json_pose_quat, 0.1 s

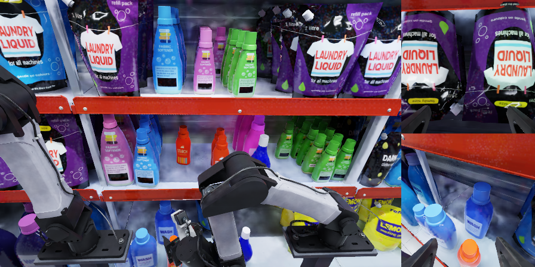R 104 101 -93, 79 54 -30, 57 -82 0, 74. L 110 588 225, 83 -1 -56, 2 100 0, 92. Camera -326 40 519, 87 -3 -49, -3 -100 1
{"right": {"position": [0.104, 0.101, -0.093], "rotation": [0.176, -0.768, -0.240, -0.567], "gripper": 0.074}, "left": {"position": [0.110, 0.588, 0.225], "rotation": [0.469, 0.009, 0.883, -0.003], "gripper": 0.092}}

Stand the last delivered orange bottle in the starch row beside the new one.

{"right": {"position": [0.099, 0.096, -0.125], "rotation": [0.185, -0.778, -0.254, -0.544], "gripper": 0.073}}
